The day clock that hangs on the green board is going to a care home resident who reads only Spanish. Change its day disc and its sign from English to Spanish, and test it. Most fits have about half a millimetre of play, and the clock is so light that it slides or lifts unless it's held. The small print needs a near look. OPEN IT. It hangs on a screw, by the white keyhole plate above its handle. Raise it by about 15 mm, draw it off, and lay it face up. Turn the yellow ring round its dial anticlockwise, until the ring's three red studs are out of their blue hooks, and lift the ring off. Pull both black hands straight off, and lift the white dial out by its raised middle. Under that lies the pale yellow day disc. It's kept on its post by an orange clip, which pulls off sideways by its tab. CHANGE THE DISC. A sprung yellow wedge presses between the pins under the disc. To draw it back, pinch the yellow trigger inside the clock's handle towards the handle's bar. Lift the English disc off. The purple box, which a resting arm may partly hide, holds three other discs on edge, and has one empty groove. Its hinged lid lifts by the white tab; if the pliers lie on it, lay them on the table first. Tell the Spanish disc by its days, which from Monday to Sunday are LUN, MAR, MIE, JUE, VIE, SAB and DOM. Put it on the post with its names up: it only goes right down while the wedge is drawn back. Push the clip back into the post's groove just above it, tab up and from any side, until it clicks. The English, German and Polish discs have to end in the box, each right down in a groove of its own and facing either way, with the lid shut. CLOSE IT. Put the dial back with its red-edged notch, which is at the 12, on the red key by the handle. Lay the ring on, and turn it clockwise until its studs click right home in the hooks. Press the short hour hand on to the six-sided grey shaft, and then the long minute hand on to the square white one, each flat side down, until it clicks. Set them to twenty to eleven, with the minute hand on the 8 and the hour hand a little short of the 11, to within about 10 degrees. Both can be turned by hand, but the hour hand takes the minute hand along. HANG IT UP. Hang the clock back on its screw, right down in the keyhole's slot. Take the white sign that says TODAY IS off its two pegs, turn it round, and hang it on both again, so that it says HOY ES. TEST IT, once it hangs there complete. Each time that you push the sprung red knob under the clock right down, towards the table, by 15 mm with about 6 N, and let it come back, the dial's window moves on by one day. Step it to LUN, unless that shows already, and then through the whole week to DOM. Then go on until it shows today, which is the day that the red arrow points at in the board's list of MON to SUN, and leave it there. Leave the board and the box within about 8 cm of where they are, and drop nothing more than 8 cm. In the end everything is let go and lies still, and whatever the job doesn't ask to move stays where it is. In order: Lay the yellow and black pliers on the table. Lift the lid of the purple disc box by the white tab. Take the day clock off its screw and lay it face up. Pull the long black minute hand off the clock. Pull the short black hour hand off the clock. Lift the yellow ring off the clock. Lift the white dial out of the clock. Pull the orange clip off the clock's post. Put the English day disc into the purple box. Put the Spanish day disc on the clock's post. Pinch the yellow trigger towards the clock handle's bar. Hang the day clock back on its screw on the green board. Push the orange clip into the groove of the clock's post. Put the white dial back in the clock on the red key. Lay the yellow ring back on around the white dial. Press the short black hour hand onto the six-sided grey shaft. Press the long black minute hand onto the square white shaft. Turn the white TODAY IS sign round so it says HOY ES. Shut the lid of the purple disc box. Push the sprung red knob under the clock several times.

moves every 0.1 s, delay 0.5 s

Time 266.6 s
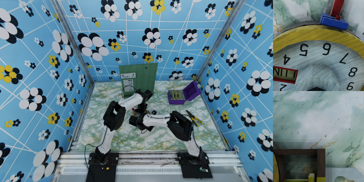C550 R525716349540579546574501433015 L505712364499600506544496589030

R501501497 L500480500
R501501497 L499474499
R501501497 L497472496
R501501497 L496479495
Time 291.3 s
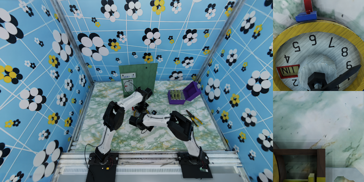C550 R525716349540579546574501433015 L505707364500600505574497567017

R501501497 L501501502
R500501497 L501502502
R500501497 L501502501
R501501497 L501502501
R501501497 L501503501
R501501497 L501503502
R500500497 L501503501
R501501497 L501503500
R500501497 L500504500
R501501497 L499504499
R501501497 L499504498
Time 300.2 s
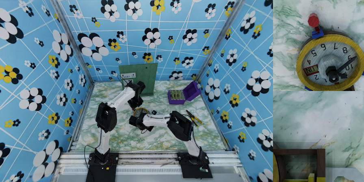C550 R525716349540579546574501433015 L493693366504600509587493549036

R501460500500498498490 L482495508513519497500
R503448506503493493490 L480496508515520499500
R505439512507488488490 L476496507517521500500
R507433517511484484490 L472494507519522501500
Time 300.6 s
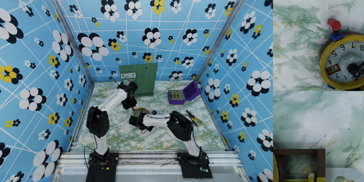C550 R525716349540579546574501433015 L483689364506599513591489541036

R509428522514481481490 L471490509521523502500
R508425524517478480490 L472490511522524505500
R507423525518477480490 L473491511522524507500
R506423526518477480490 L474491512522523509500
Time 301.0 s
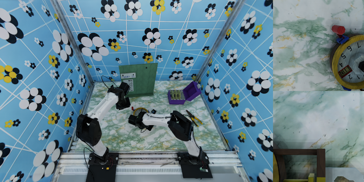C550 R524713349541580544575497434015 L473685363513596525596481522036

R506423527519477480490 L474490512522523510500
R505424528519478480490 L474489513523522512500
R504425528520478480490 L474488513523521514500
R505428528521479480490 L474487513522520515500
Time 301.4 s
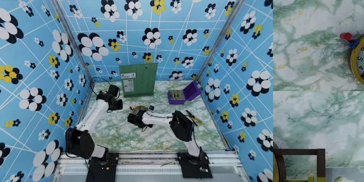C550 R524703352545571554584488447015 L462681361517591539598481501036

R505430527521479480490 L474487514522520517500
R503430528521480481490 L474486514522519518500
R502428530522481483490 L474486513522519519500
R500427531523482485490 L484489514517515514500
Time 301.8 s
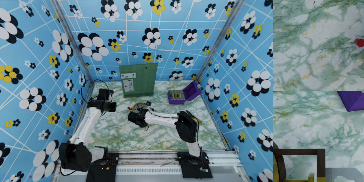C550 R524691358542559569591476465015 L451678360517583552598492481036

R499427531523483486490 L494492515512512509500
R497426531523484487490 L501495516508508505500
R496425530523484489490 L502498515506506502500
R496425529523484491490 L502499513505504501500
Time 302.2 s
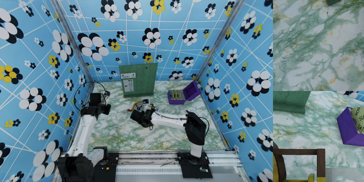C550 R524684362535547581591461484015 L443675360514576563595509469036

R495425528522482492490 L502499513505503501500
R493425527522480493490 L501500511504502500500
R492425526522479494490 L500499509503501500500
R492425525522479495490 L500498506
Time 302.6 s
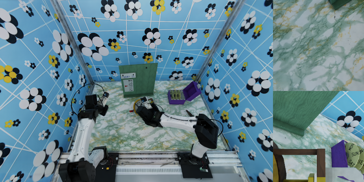C550 R523676369521532592581441502015 L438672360513571569589522461036

R492425523522478495490 L500498503
R492426522522477495490
R491427521523476494490
R490428520523476494490
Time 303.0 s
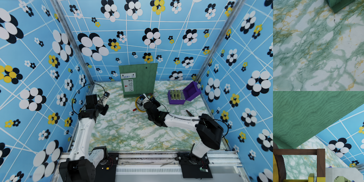C550 R523671377509521597566426510015 L439673362514569571588524459036

R489427519524476494490
R487426520524475493490
R487428513523481499490
R485427514524481498490
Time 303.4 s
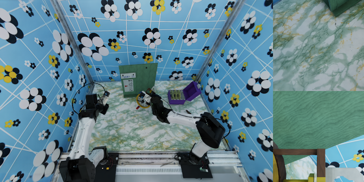C550 R522666386491516598551416518015 L439672363515568572588525459036

R485430515524480496490
R485429521525477494490
R490429522525478493490
R490431517524480494490
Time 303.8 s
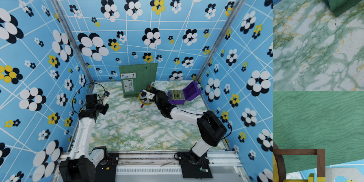C550 R523665392476514596535409522015 L439672363515568572588525459036

R488436510522481494490
R488442502519485498490
R489444500518487498490
R492445501517489499490
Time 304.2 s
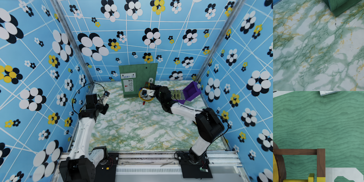C550 R521661400458511590520404521015 L439672363515568572588525459036

R495443504518491499490
R497442505518492500490
R498443504518492500490
R497444504518491500490
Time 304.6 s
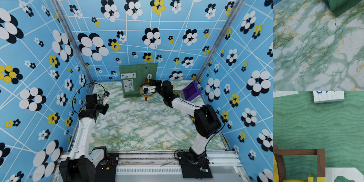C550 R520659405445509583509402517015 L439672363515568572588525459036

R497445501517493501490
R498445498516495502490
R498446496516496503490
R498445496516497504490
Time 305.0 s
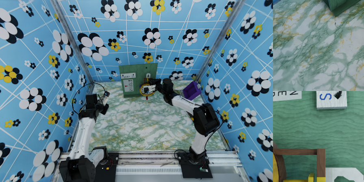C550 R519658407440511579503401516015 L439672363515568572588525459036

R499444497516498505490
R500444497516499505490
R501448497514499505490
R501458496512499505490
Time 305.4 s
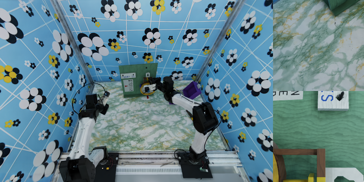C550 R519658409436512576498401514015 L439672363515568572588525459036

R502467495509500504490
R503475495507500503490
R503481496505500502490
R502489498
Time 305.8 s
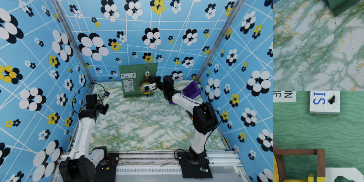C550 R518654409434508575499401510015 L439672363515568572588525459036

R501498500
R500504501
R500505501
R500505501
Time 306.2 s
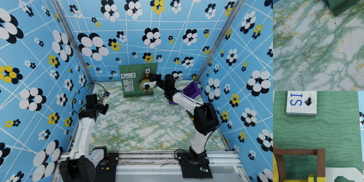C550 R518647409434501575502400502015 L439672363515568572588524459036

R500505501
R500505501
R500505501
R500505501
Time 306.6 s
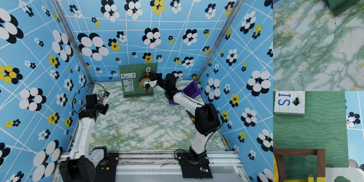C550 R518644408434498575503400499015 L439672363515568572588524459036

R500505501
R500505501
R500505501
R500504501
R500504501
R500504501
R498504505
R497504509
R496503511
R496505511
R496509511
R496511512
R495510513
R495509513
R496509509
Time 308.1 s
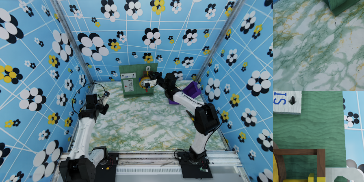C550 R518642409434497575503400499015 L439672363515568572588525459036

R497509507
R498509505
R498508505
R498508505
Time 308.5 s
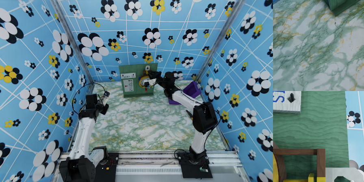C550 R517643411434497575503400499015 L439672363515568572588525459036

R498508505
R498508504
R499505502
hold
R500498500
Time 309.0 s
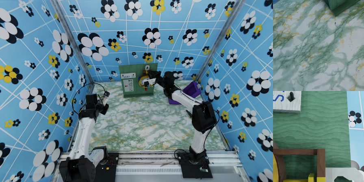C550 R517643413434497575503400499015 L439672363515568572588525459036

R500498500
hold
hold
hold
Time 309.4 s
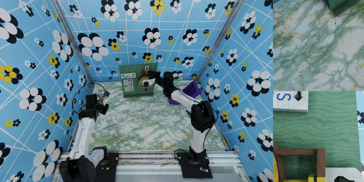C550 R516645414434499575502400501015 L439672363515568572588525459036

R498499502
R497499504
R497499504
R498501505
R499503506
R500503505
R500503503
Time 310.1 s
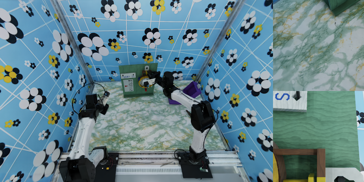C550 R516645414434499575502400500015 L439672363515568572588525459036

R500502501
R500502501
R501502502
R501502502
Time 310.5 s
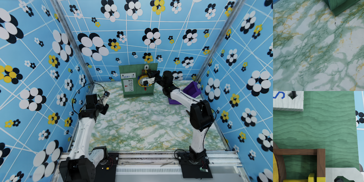C550 R515644416433498575503400500015 L439672363515568572588525459036

R501502501
R501502501
R501502501
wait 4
R500501501
R500501502500502500490
R500504502
R500506502
R500507502
R500507502
R500506502
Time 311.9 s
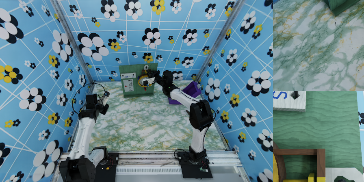C550 R515645416433499574502400501015 L439672363515568572588525459036

R500506502
R501506501
R501506501
R501505501
R501505502
R501504502
R501503502
R502503502
R502502502
R501502502
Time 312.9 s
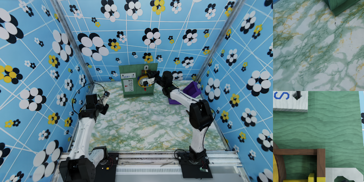C550 R515646416433498574503400500015 L439672363515568572588525459036

R501502501
R502502501
R502502501500501500507
R501502501
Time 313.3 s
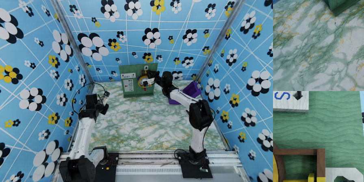C550 R515646416433498575503400500015 L439672363515568572588525459036

R501502501500501499514
R501502501499500499508
R500503499499499500509
R498502496499497500500
R498502496499497500509
R497503496498497500507
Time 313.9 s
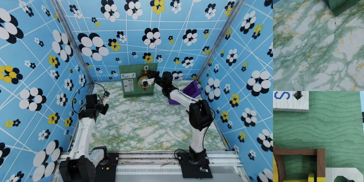C550 R515646417434498575503400500017 L439672363515568572588525459036

R497504496498496501510
R497505496498496501506
R497505496498496501500
R497505496498496500500
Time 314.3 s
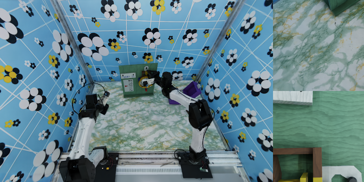C550 R516647418436498577502400499030 L439672363515568572588525459036

R503505489497496500500
R509506482497496500500
R508504482497496500500
R509496478497496500500
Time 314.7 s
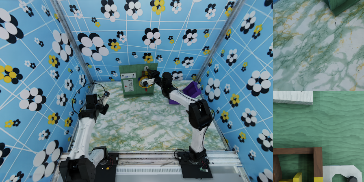C550 R516647418437497577502400498041 L439672363515568572588525459036

R507495477497495500500
R508495475497495500500
R505492480498494500500
R503492481498494501500
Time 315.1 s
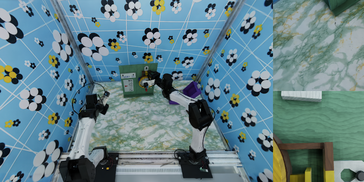C550 R518650417437497578502400498041 L439672363515568572588525459036

R501494482498494500500
R501497480497494500500
R501495480497493500500
R502494481498493500500
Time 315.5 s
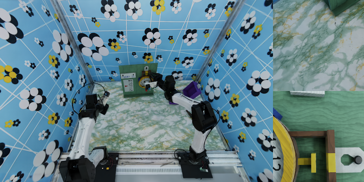C550 R522651413438498579502400499041 L439672363515568572588525459036

R502494481498493500500
R499496482497493500500
R496496484497493500500
R494496486497493500500
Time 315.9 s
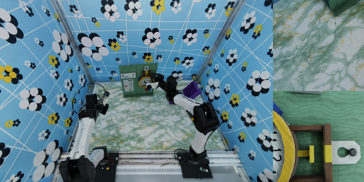C550 R524650411439497579502400498041 L439672363515568572588525459036

R494497487497493500500
R494498487497493500500
R494498487497493500500
R494499488497493500500
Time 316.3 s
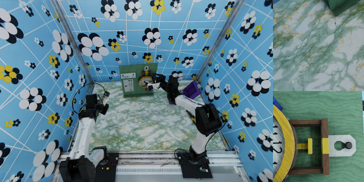C550 R526650409439497580502400498041 L439672363515568572588525459036

R495502492496495500500
R497506496496497500500
R498509499496499500500
R500507500497500500500
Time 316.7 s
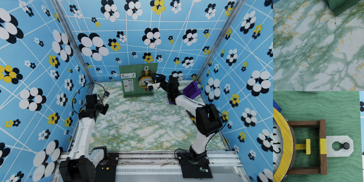C550 R526649408439496579503400497041 L439672363515568572588525459036

R500503501
hold
hold
hold
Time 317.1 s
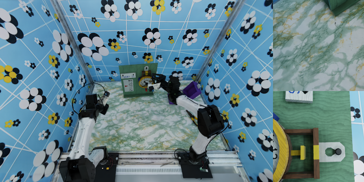C550 R525647406435497576503400498041 L439672363515568572588525459036

hold
hold
hold
R486500497499507500510 L501497501505505503508
